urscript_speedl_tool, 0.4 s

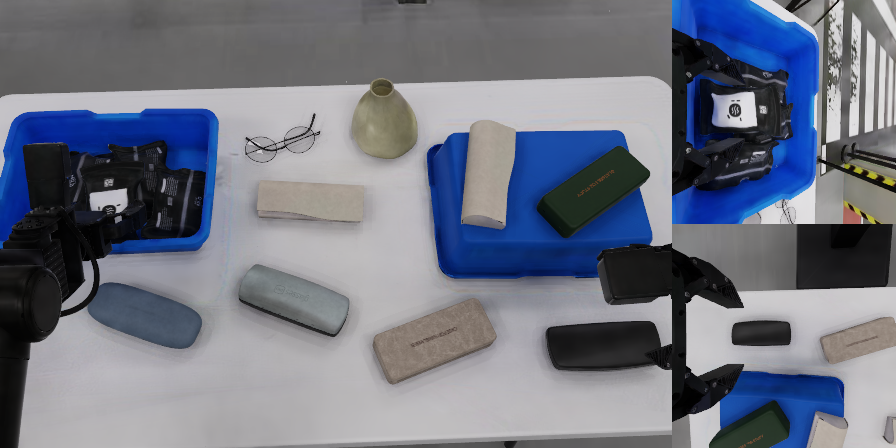R 372 708 237, -1 100 9, -6 -9 99, 83. L -337 800 439, -2 72 70, 100 0 4, 80. Camera 852, 0 89 46, 100 0 0

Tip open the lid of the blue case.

speedl(in_tool([0.000, 0.000, 0.000, 0.00, 0.00, 0.00]), a=5) # right
rq_move(52) # right
speedl(in_tool([0.074, 0.004, -0.083, -0.06, -0.04, 0.15]), a=5) # left
rq_move(55) # left
